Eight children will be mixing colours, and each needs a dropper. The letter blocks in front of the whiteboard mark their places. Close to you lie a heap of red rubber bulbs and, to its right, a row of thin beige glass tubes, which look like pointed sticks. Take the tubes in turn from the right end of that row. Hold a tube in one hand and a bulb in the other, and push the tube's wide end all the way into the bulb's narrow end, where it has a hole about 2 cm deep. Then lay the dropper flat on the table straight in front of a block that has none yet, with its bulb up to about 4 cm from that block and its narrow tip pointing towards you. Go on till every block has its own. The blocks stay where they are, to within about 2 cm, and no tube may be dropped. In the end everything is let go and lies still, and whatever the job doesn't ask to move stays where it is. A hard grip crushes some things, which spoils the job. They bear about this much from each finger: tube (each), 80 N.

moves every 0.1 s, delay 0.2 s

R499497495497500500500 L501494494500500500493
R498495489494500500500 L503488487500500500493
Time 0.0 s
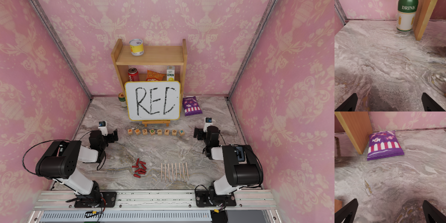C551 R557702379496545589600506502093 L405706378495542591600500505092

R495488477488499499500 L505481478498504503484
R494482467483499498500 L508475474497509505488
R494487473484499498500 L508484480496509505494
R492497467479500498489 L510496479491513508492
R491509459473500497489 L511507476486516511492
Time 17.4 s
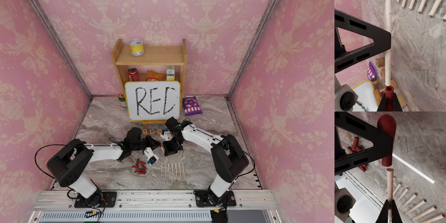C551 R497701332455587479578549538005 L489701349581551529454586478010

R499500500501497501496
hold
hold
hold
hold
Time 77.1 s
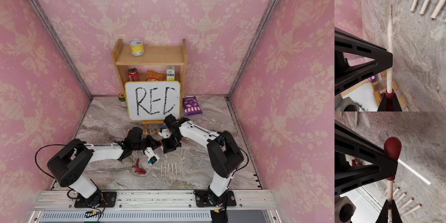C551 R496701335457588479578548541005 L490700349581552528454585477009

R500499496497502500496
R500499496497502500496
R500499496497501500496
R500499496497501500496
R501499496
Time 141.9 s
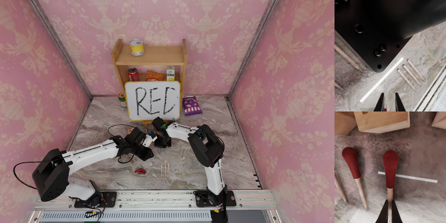C551 R487717352473596503596527499005 L479701331551585509568466435014

R502502498 L494504490509523514500
L494504491509524514500
L494503490509524514500
L494503490508525514500
L494503490508525514500
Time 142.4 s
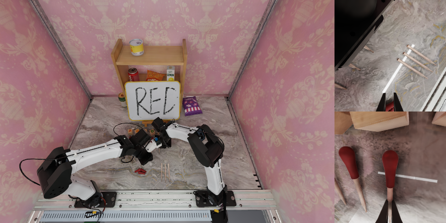C551 R487718352474596503596526499005 L478703326539592504548484414011

L494503490507525514500
L493503490506525514500
L493503490506526514495
L492503490505526514495
L492503489505527514500
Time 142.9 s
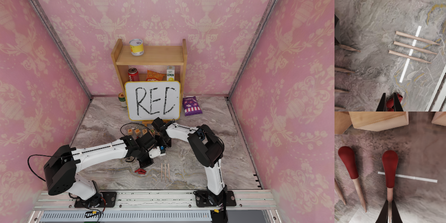C551 R487718352474596503596526499005 L478704322527596502524495403008

L492503490504527514500
L492503490504527514500
L492503490503527514500
L491504489502527514500
L491504490502528514500
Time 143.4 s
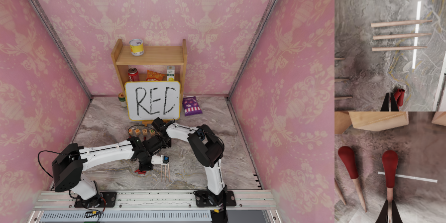C551 R487718352474596503596526499005 L477707318514599500491501400003

L489510488501525512500
L487516486501522511500
L486522489500515508500
L484528492500509507500
L487525497500504505500
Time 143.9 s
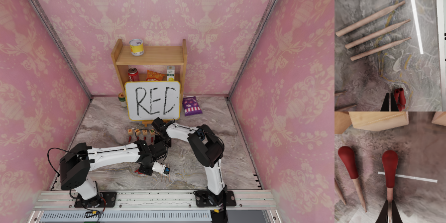C551 R487718352474596503596526499005 L476711314503600500463501407003

L492520500501502503500
L496511502
L496506501
L490503502
L484503503499501503500
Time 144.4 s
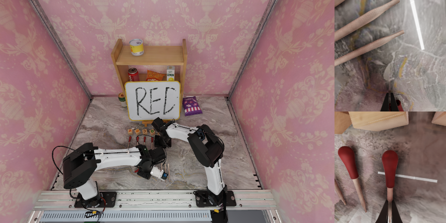C551 R487718352474596503596526499005 L474718313501600500460501408003

L478502505499501503500
L476499508
L474498508
L473499507
L478490504499501503500
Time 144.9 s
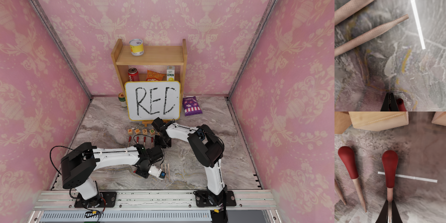C551 R487718352474596503596526499005 L470719315501600500460500408003

L483482502500501503500
L488483499500501503500
L489479500500499502505
L490479501500498501505
L489478502500497500505
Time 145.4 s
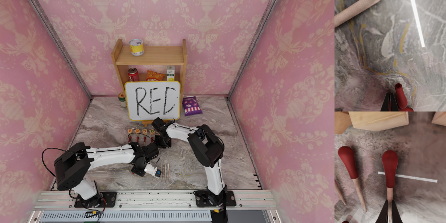C551 R487718352474596503596526499005 L466716316500600500459500409003

L489480502500497500500
L490482501500497500500
L491483500499497500500
L491483501499497500500
L492482501499496500500
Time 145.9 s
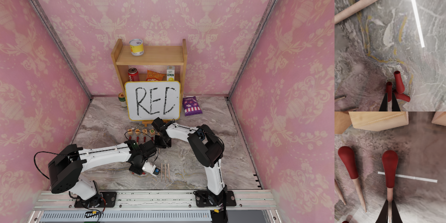C551 R487718352474596503596526499005 L463711317501600500462501407006

L494485500500497500500
L495488499
L495490499
L495491499
L495491499
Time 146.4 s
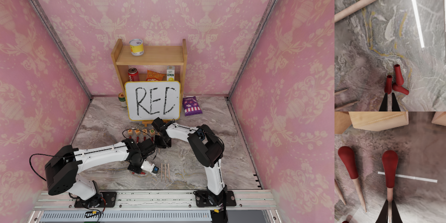C551 R487718352474596503596526499005 L463709317502600500463501407006

L496491499
L497492500
L498495500
L498499500
hold
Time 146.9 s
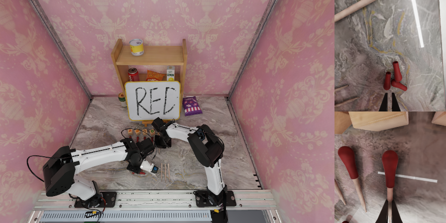C551 R487718352474596503596526499005 L462707317502600500464501407006

hold
hold
L494495502500493496500
L488489503501486493500
L481487503501480490500
L477490500500478489500
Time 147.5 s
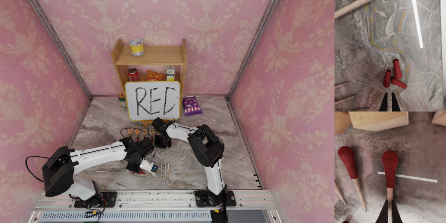C551 R487718352474596503596526499005 L459704319506600503473504404006

L476495498499478490506
L477498499498478489506
L479498499498478489505
L479498500499478488500
L481497501499478488500
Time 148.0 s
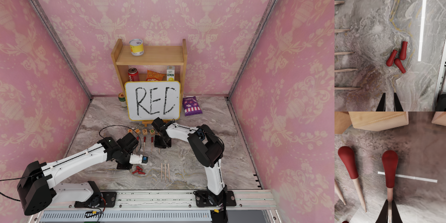C551 R487718352474596503596526499005 L449700320517598508501508400012

L481497501499478488500
L481497502499479488505
L481498501499479488505
L481499500499480488500
L484499499499482489500
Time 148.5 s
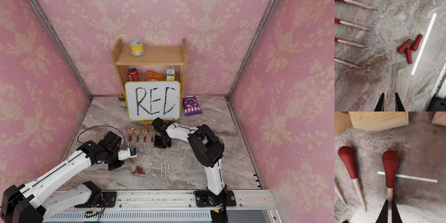C551 R487718352474596503596526499005 L439696322527595518534508406018

L489501499498487491500
L492502499498490492500
L494503499497492493500
L495503498498493493500
L496502499498494494500
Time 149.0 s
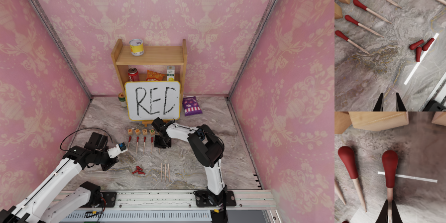C551 R487718352474596503596526499005 L432694323532591526555505416018

L497503499499495494500
L497503499499495495505
L497503499499495495505
L499504499499496495500
L501505499498498496500
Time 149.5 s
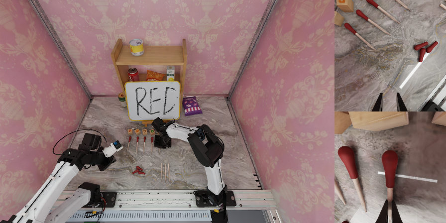C551 R487718352474596503596526499005 L429693323534589530563502422022

L504506499498501497500
L504505499
L504505500
L504505500
L503504500
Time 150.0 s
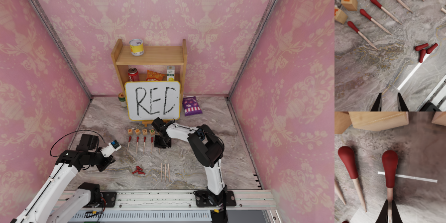C551 R487718352474596503596526499005 L428693323535588530565500424022

L502502502
L502501502
L501500502
hold
hold
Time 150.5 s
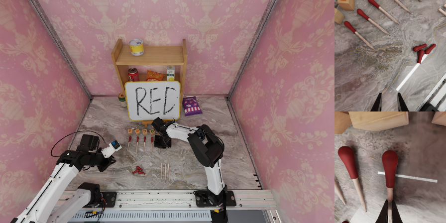C551 R487718352474596503596526499005 L429693323537588530565499424022

hold
hold
R500500500500500500514
R500500500500500500511
R500500500500500500509
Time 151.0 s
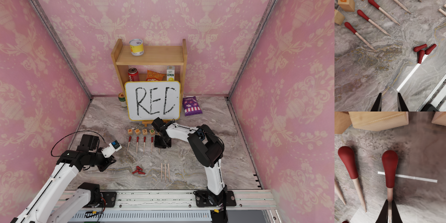C551 R487718352473596503596527499011 L429693323537588530564499423022

hold
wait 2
R503495500 L504502499499500502500
R504489500 L508505497497501504500
R509477493 L516510494494503509500
R514464488 L521514494492502513500
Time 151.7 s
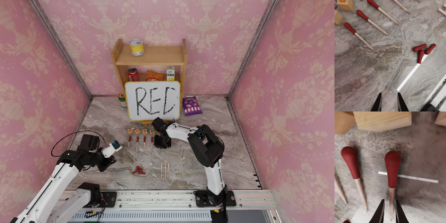C551 R487718351474596502596526499016 L432694322537589526560499420022

R511463490 L516512497494499512500
R512470479502499502500 L513508502497496511500
R514483468500498501500 L512504505499495511500
R517490457498498501500 L517503504499498511500
R509489467 L514502505500497509500
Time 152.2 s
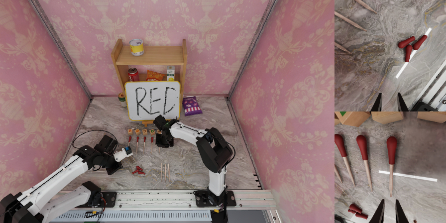C551 R492708345473596503596527500016 L439701317525596512553497416022

R506487469500499504506 L513504505499496509500
R506487467500499505506 L514505504499497509500
R508488459500498505500 L518508502497499511500
R504488468500499505500 L514506503499499509500
R503494471500499505500 L512507503499498508500
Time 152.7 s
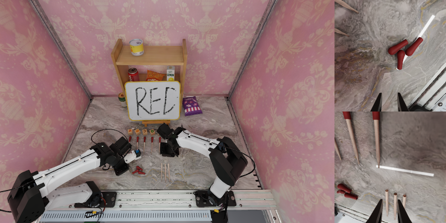C551 R498706330473596501596527503021 L446706315513599504549497413022

R503501473499500504500 L510507503500498507500
R504506472498500504500 L510508503499499508500
R501503477499500505500 L509507503499499507500
R498500484500500506500 L507504504500499506500
R495498489501500506500 L505502504501499504500
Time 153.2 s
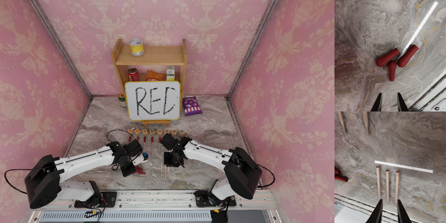C551 R502707318473596498596527504021 L451711313504600498547496412022

R494499491501500505500 L503502504502499503500
R494500493500500505500 L503502504502498503500
R495501493500501504500 L503503504502498502500
R496502494500501504500 L503503503502498502500
R495501493501500504500 L503503504503498502500
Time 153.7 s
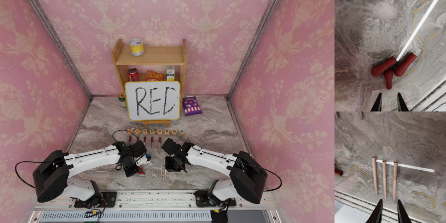C551 R503709314471596498596529505021 L453713313501600496546496411022

R495501494501500504500 L502504503502498502500
R494499497501500504500 L500504502502497503500
R494497499501501504500 L498502502502497503500
R493496500501501504500 L497501502502498503500
R494496500501500504500 L496501502501498503500
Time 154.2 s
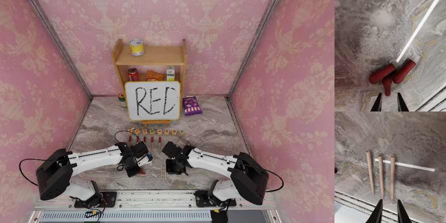C551 R504710312471596498596529505021 L454714314502600497546497411022

R495496500501500503500 L495501501501498503500
R495497500500500503500 L495500501501498503500
R495497500 L495500501501498503500
R496498500 L496500500500499503500
R498499500 L497500499
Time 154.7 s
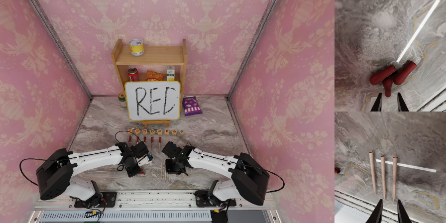C551 R503710312469595499595531504021 L454714314501600499547498412022

L498500499
hold
hold
L502499501
L502499501
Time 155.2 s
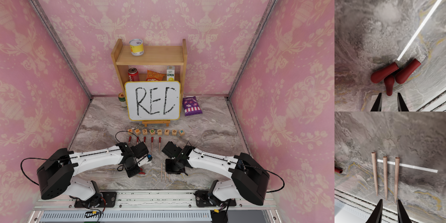C551 R502710312468595499595532504021 L453715314499600498548499412022

L502499501
L502499501
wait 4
L501500501
L502501501
L502507501
L501513501
L501514501
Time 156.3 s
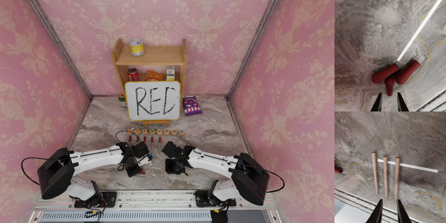C551 R502710312468595499595532504021 L454715314499600498548499412022

L499514500
L498512499
L498511499
L497509498
L497507498
